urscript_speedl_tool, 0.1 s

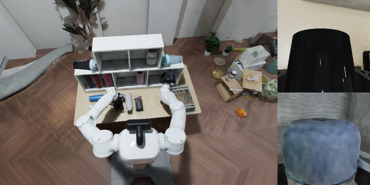R 306 1240 916, 31 11 94, 95 0 -31, 77. L -202 1339 693, 9 95 31, 97 -15 17, 72. Camera 1361, 0 87 50, 100 0 0

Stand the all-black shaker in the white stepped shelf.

speedl(in_tool([0.000, 0.002, -0.005, 0.00, 0.00, 0.00]), a=5) # right
rq_move(0) # right
speedl(in_tool([0.008, 0.006, -0.010, 0.01, 0.00, 0.03]), a=5) # left
rq_move(154) # left
